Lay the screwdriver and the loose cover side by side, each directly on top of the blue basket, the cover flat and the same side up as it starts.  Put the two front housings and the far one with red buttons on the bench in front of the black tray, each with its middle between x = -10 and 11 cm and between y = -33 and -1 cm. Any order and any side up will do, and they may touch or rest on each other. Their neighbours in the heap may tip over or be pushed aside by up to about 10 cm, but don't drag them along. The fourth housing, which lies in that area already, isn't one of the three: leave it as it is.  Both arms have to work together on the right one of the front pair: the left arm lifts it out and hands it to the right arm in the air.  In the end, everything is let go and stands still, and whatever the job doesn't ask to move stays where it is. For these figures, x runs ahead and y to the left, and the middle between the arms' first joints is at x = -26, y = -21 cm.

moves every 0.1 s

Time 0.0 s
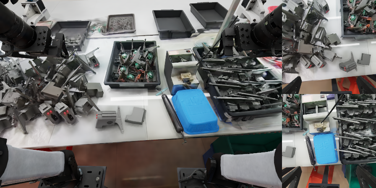C551 R565563338498588547600502500095 L431565341501589546600501496095

R490507499499494499500 L494508498500494500500
R480514499498489498500 L487515495500489500500
R463526498497479496500 L477528490500479499487
R450532498497471494500 L468534488502470499487
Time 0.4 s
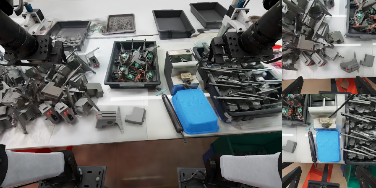C551 R557570337493591541599501514095 L427572339496590543600500507086

R443536498498466493500 L462537487503464499484
R442537500499464492500 L460537490504462500490
R442537502500464492500 L458537492505461500486
R442537503500464493500 L458538492505460500491
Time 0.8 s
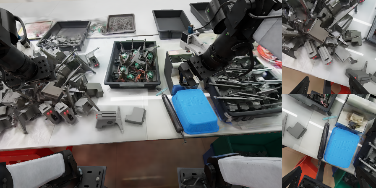C551 R537584334485594531586497551095 L416587333483591538591499542067

R441539504499464493500 L457542492505461501484
R441542504498463493500 L457545494505462501488
R440544504498463493500 L461549499506469502494
R439543503498462493500 L465552505506475502500
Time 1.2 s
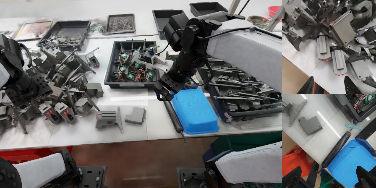C551 R517598333482597518559496580095 L405604330472591530571499570053

R440545502498465494500 L474544510505484503500
R441548502498467495500 L480533513505491503500
R447552502499474497500 L486514512506495504500
R452555502500480498500 L489503509505496503500
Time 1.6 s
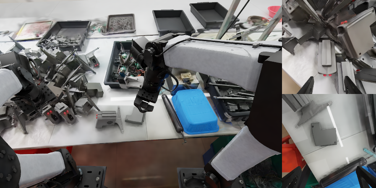C551 R499614333484598508530497595095 L401615332468590530565498576053

R463547503501487500500 L492499504503497502500
R472538503501493501500 L495500501501497501500
R483521504502497502500 L496501498
R490510503 L497502498
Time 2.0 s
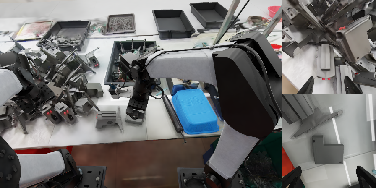C551 R492625333483598507523497597095 L400615333467589532564497577053

R495505501 L497502497
R498504498 L498502498
R500505497 L499501498
R500505496
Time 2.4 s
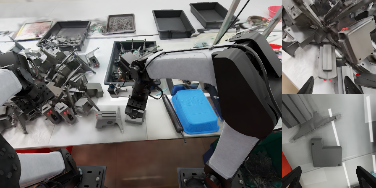C551 R491625334482598509523496597095 L399615333466589531563497578053

R500504497
R501503498
R501501499
hold
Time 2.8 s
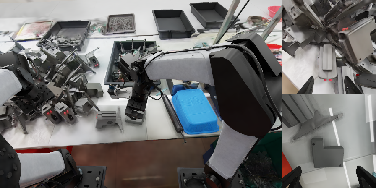C551 R491626333483598508522496597095 L399615333466589531563497578053

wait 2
R498509500499499499500 L496507503
R495518501498498498500 L491512506
R493527501497498498500 L486519510499500500500
R492527502498498498500 L486519513
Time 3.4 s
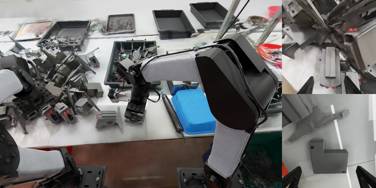C551 R490633333486599504521499598095 L396620333466590527561498580053

R492517503 L489512513500502501500
R493513503500498501500 L492509512501503501500
R495511503500499501500 L493508511501503501500
R496512502499499500500 L493508510500503500500
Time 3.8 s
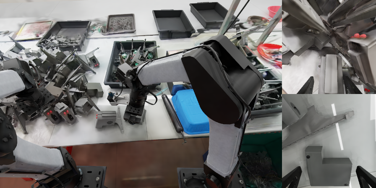C551 R489638334487599503521500598095 L394625335466591526560500580053

R497510501 L495507508
R497505500 L496505508
R497501501 L497503509501503501500
R497499501 L497505509501503500500
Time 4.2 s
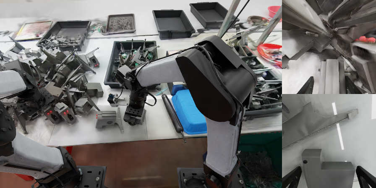C551 R489640334488599502521501598095 L393627336467591525560500580053

R497499500 L497506508
R498499500 L498505507500503500500
R498499500 L499502506
R498499500 L499500506
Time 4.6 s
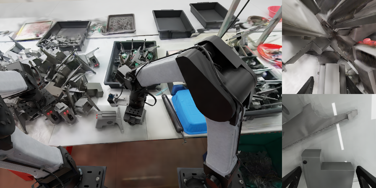C551 R489640334487599502521500598095 L392629337467591524561501579053

R498499500 L500499505
L500499505
R499499500500500501460 L500498505501502500460
R499499500500500501460 L500499505500502500460
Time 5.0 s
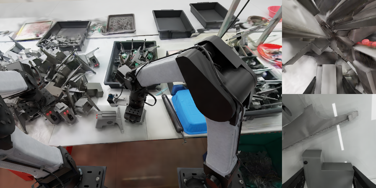C551 R488640334487599502520501598074 L392629337467591525561501579040

R499499500500500500460 L500499504500502500461
R500499500500500500460 L500498504500502500461
R500499500500500500460 L501499503500502500461
R500500500500500500460 L501499503
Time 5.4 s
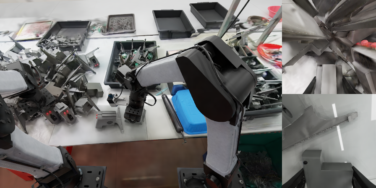C551 R488640334487599502520501598073 L392629337467591525562501579040

L501499502
hold
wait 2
R500487500 L505494493
R500474500 L510489485
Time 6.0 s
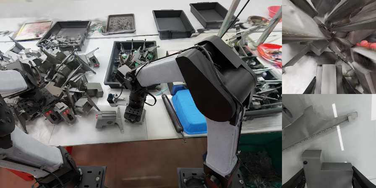C551 R488640334487599502520501598073 L392629337467591524562501578040

R511457502500498500490 L515488474
R521442505501496501490 L518488466
R546446509501492502490 L517484466
R568459512501489501490 L515479470
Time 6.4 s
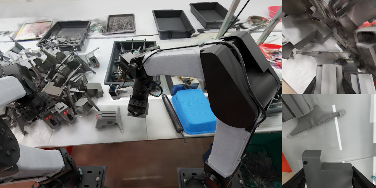C551 R495626336484599503516500599073 L397624329467591526563501577040

R583476510499485499490 L511462480
R586487504498482497490 L510452484
R582490501498479498490 L510439489499502499490
R579489501498477499490 L512432490499505499490
